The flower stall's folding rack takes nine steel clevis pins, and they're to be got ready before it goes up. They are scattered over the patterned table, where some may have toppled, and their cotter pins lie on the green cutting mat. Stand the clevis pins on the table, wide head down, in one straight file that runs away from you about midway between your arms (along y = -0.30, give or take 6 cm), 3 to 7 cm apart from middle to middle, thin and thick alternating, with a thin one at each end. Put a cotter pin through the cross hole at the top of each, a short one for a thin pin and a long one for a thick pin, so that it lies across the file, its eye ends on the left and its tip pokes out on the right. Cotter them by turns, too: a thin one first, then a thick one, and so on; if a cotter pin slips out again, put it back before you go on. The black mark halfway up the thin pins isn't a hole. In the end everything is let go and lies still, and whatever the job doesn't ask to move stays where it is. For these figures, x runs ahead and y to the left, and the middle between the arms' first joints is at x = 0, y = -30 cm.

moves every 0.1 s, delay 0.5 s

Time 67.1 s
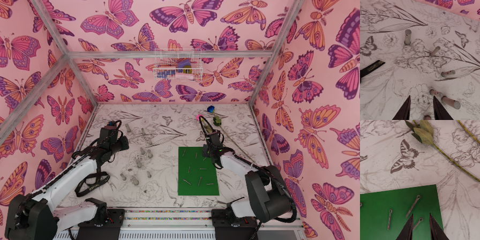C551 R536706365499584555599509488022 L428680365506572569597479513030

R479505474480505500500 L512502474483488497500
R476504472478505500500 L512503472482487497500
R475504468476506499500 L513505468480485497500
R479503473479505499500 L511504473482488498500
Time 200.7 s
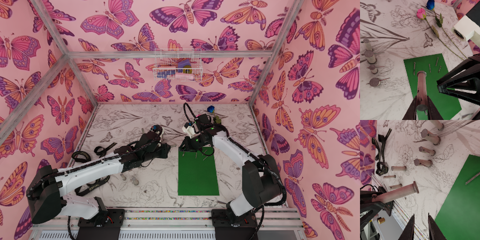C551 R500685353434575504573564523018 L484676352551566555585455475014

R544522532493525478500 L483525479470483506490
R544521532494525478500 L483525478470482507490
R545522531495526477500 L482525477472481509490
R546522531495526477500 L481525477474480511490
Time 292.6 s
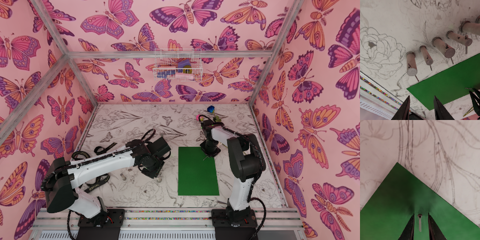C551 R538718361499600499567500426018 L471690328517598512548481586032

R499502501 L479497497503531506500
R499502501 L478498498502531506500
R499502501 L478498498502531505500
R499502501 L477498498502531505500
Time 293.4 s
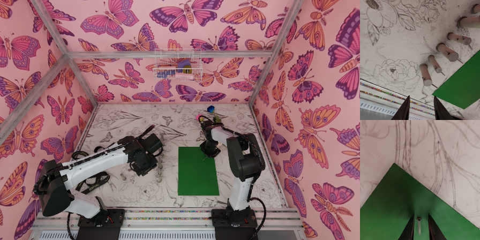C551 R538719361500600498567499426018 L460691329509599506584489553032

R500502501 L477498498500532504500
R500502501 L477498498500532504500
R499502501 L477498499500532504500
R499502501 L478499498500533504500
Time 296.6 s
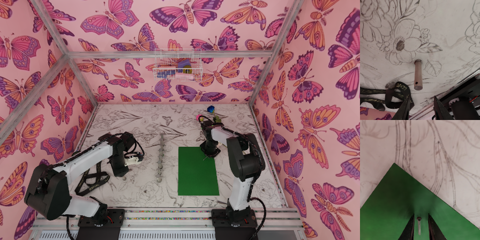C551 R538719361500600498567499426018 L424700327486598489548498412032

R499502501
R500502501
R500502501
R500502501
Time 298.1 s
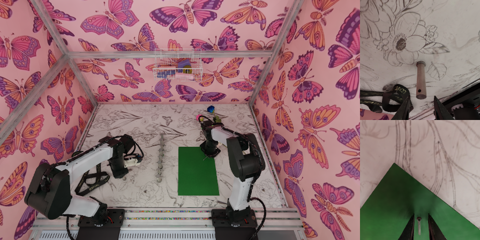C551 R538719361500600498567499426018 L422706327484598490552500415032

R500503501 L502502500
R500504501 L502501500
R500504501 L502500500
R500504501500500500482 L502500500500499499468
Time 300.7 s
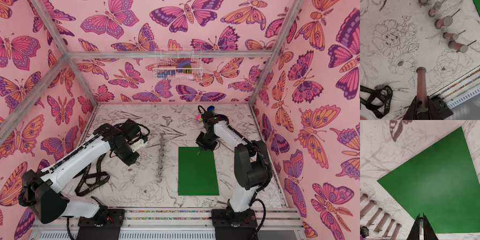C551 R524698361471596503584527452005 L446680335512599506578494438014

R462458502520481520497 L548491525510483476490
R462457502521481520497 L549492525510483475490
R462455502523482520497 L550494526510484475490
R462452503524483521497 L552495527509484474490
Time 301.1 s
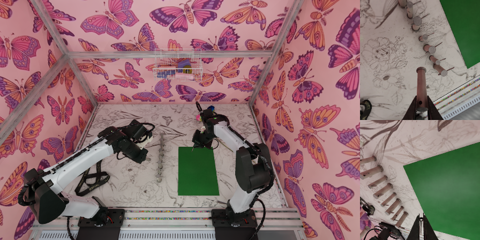C551 R514692363454588508584546472005 L458680339525596515586485452014

R464451503524484520497 L551495527509485474490
R467451503523486519497 L547493526509487475490
R472454502521488517497 L541489524509489477490
R475461499518490514497 L531484521509492482490
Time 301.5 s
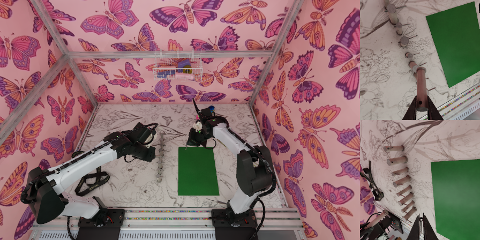C551 R505687364440579511579561493005 L469682342538589524589471466014

R477467497516492512497 L522481518509495487490
R478472495514493510497 L516480514508497491490
R481473496512495509497 L512483511508499493490
R484471498511496509497 L511484510508499494490
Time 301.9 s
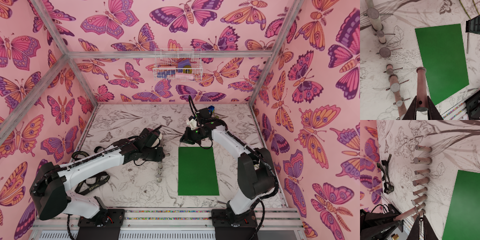C551 R496681365428568514569571512005 L479687346549582531587457477014

R485470498511497509497 L510485510508500494490
R485471497510497509497 L508486509507500495490
R485472496510497509497 L505489507505500497490
R488471498509497508497 L503493504504500498490
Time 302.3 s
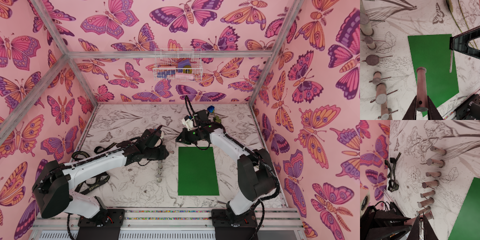C551 R491680364424563515565573521005 L482686348552578534585451481014

R491471499508498507497 L502495502
R493470500507498507497 L501496501
R494471500507498506497 L500497500
R494471499507498506497 L499498499
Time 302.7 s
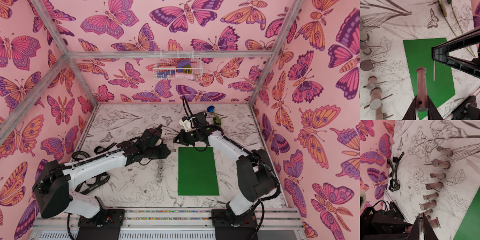C551 R488681363422561516562574525005 L485684350556574537583449478014

R494471499507498506497 L499498499
R494474500506499506497
R495480501504499504497
R497489502502500502497
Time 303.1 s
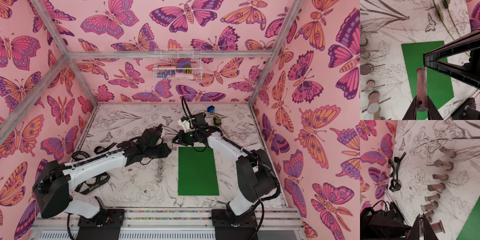C551 R488680363421560516562574526005 L485683350556573539583448478014

R498495502
R499498502
R500499502
hold
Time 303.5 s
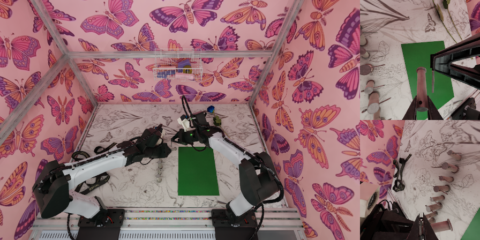C551 R486674362419555518558576530005 L485683350556573539583448477014

hold
hold
R501502500
R501502500
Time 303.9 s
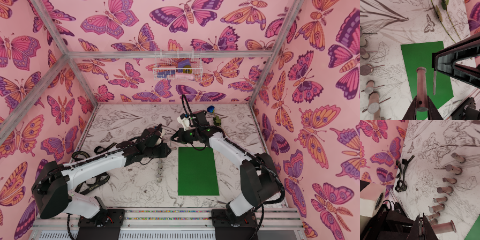C551 R486673362418554518557576531005 L485682350557573539582448477014

R501502500
R501502500
R501502500
R496506499501499499497
R493509498502498499497
R490512497502497498497
R492513498502498498497
R495516498
R497517497
R499517497
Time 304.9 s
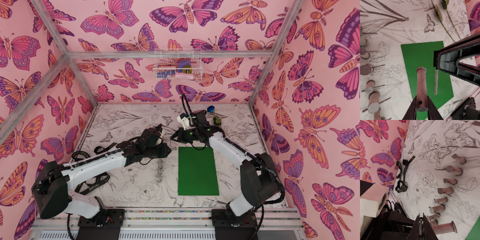C551 R485673362418554518557576532005 L485682350556573539582448477014

R500517497
R501514499
R502514499
R502514498
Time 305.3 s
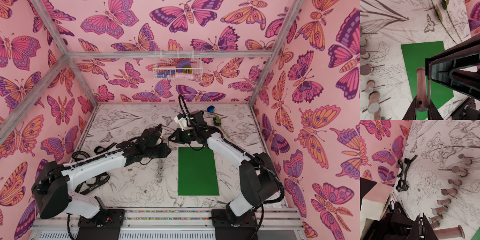C551 R483672362417553518556575535005 L485682350556573539582448477014

R502514498
R501512499
R500507500
R500505498
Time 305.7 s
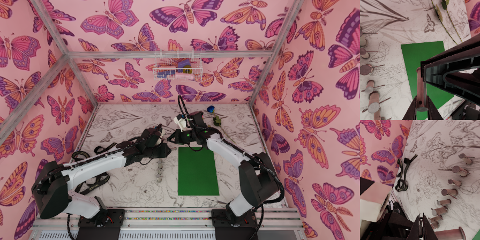C551 R482673361417553518556575535005 L485682350556573539582448477014

R500505496
R501505495
R502502494
R502501495 L501499501
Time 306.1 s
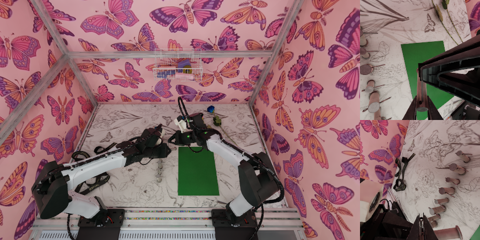C551 R483676361418555518557575534005 L485682350556573539583449477014

R502500495 L502498502
R502498495 L502498502
R502498495 L502498502
R502498494 L502498502
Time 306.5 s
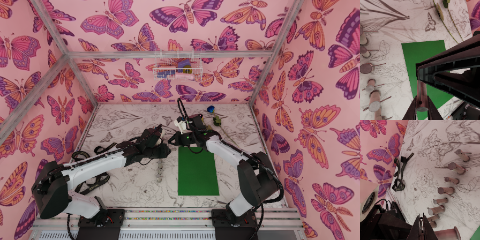C551 R483678360418555518557574535005 L485683350556574538583449477014

R502498495 L501498502
R502498495 L501498502
R501498496 L501498503
R501499496 L501498502
R500500497 L501498502
R500501497 L501499502
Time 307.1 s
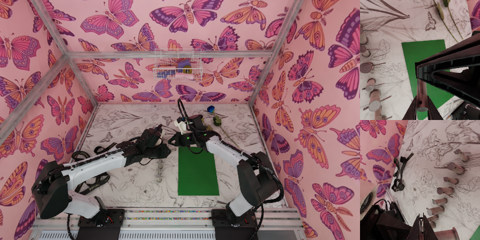C551 R483678360418555518558574535005 L485683349556574538583449477014

R500502498 L501499502
R499501498 L501499502
R500501498 L501499502
R500501498 L501499502
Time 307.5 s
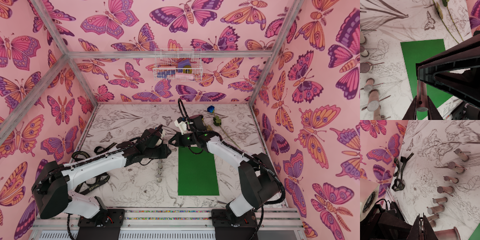C551 R483677360419555519558574535005 L485683349556573538582449477014

R500501498 L501498502
R499501498 L501498502
R499501498 L501499502
R500501498 L501499502
R499501499 L501499502
R500501497498500500497 L501499502
R500500495497500501497 L500499502
R500500495 L500498502
R500500495 L500498502
R500500496 L500499502
R500501496 L500499502
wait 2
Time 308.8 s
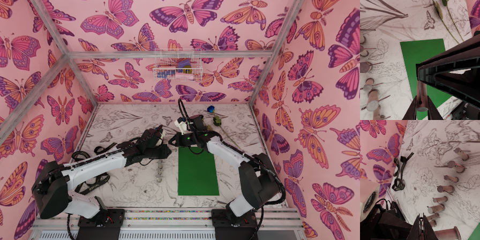C551 R483677359419555518558574534005 L486683349557573538582449476014

hold
hold
hold
R500499499503498500497 L500499500501501501490
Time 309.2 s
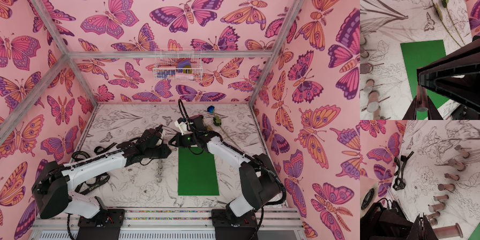C551 R483677358419555517558575533005 L486682349556573538583449476014

R501499499506496499497 L499499500503503503490
R500499498508495499497 L499499500504505504490
R500499498509494498497 L499499500505505505490
R500499498509494498497 L498499500505506506490
R499500498509494498497 L498500501506506506490
R499500498509495498497 L498500500506506507490
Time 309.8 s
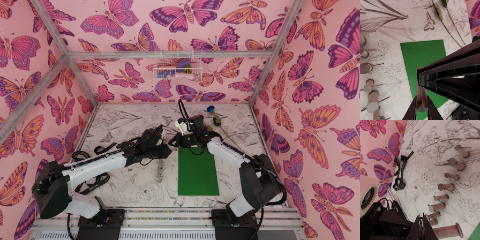C551 R484677358418555518557575533005 L486683349557573538582449476014

R499500497509495498497 L498500500506506507490
R499500498509495497497 L498500500506506508490
R498499498510495497497 L497499501506506508490
R498499499510495497497 L497499501506506508490
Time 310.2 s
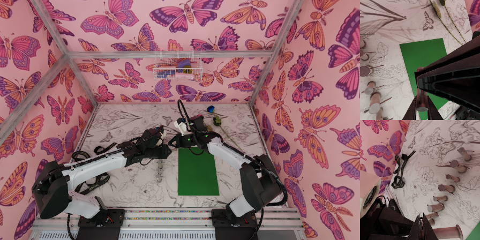C551 R483677358418554517556572541005 L486682349557573538582452469014

R498499499510495498497 L498500499506506507490
R499499500508497498497 L499501497504505506490
R499500499507498499497 L499501497502503504490
R499501498506499499497 L499501498501502503490
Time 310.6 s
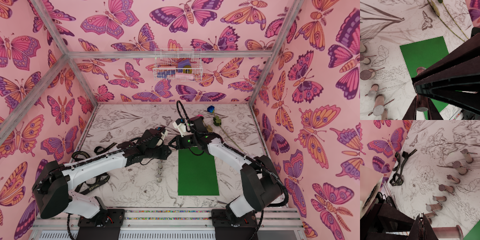C551 R483677356418554517555568549005 L486683349555574539583458463014

R499502497505499499497 L499501498
R499503496504499499497
R499504496503499498497
R499503497503499498497 L498499501
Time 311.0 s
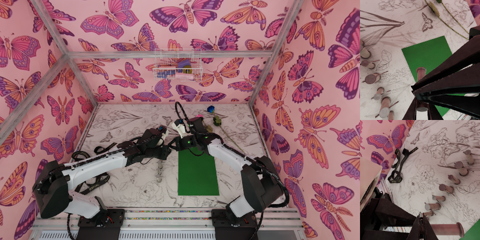C551 R483677355418555516554565553005 L485682350554574540582463457014

R498503498503499498497 L498499502
R498503498503499498497 L498498503
R499502498503499498497 L498498503
R499502499502499498497 L499498503
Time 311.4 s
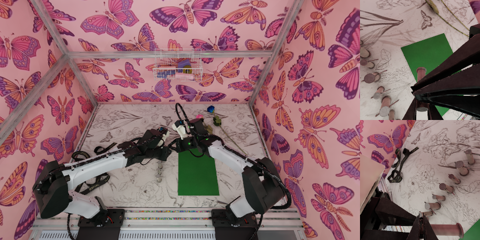C551 R483678354417554517553565555005 L486683349554575539582464455014

R499502499 L499498503
R499503499 L499499503
R499503499 L499498503
R500502499 L499498503
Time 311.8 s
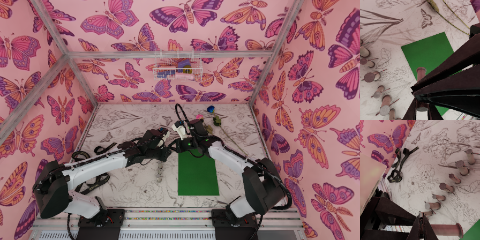C551 R483678354417554517553564555005 L485683348553575539582465455014

R500502499 L500498503
R500502499 L500498503
L500498503
L500498503
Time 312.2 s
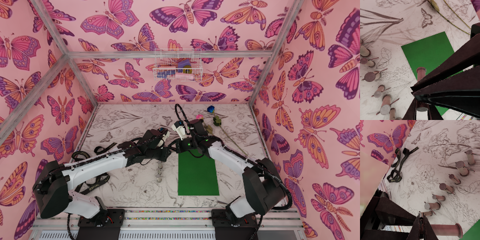C551 R483678354418554517554563556005 L485683348553576538582465455014

R500502499 L500497503
R501502499499501500497 L501498503
R501503498498502500497 L501498503
R501503497 L501498503
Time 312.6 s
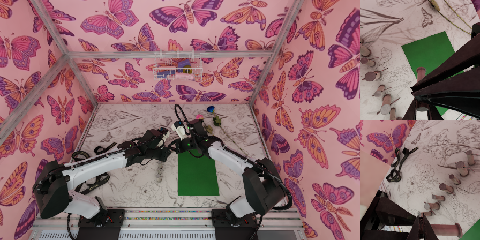C551 R483678354418554518554563557005 L485683348553576538582465455014

R502504496 L501497503
R502505495 L501498503
R502506494 L501498502
R502506494497501500497 L500498502
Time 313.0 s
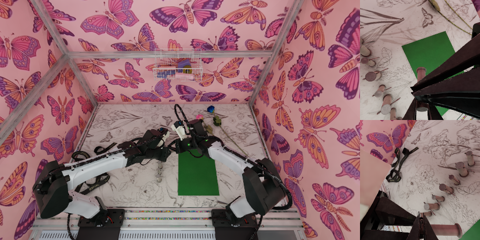C551 R483678354418554518554562557005 L485683348553576539583465455014

R501506494496500500497 L500498502
R501506494496500500497 L500498502
R501507493495500500497 L500498502
R501507493495500500497 L500498502
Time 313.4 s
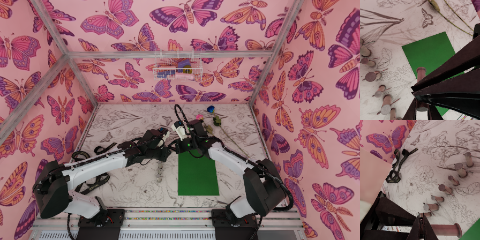C551 R483678354418554520554561557005 L485683348553576539582465455014

R501507493495500500497 L500499502
R502507493495500500497 L500498501
R501507493495500500497 L500499501
R502507493495500500497 L501499501
R502507493495500500497
R502507492495500500497
R501507492495500500497
R501508492494499500497
R501508492494499500497
